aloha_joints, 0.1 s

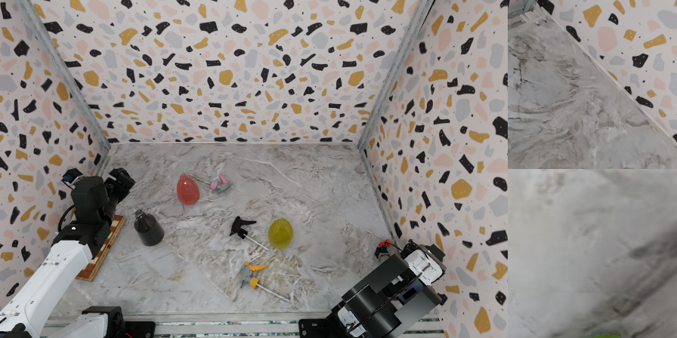R joints -59 78 39 -53 1 -58, 96 -463 18, -1 3 -100, 0 -100 -3, 56. L joints -1 61 41 -2 -16 -43, 361 342 237, 90 25 -36, 42 -71 56, 92. Camera -129 -60 874, 65 -2 -76, -2 -100 1
[-0.011, 1.063, 0.721, -0.043, -0.275, -0.751, 1.00, -1.027, 1.364, 0.680, -0.919, 0.009, -1.020, 0.61]

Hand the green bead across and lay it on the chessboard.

[-0.011, 1.063, 0.721, -0.043, -0.275, -0.751, 1.00, -1.030, 1.401, 0.664, -0.885, 0.010, -1.023, 0.17]
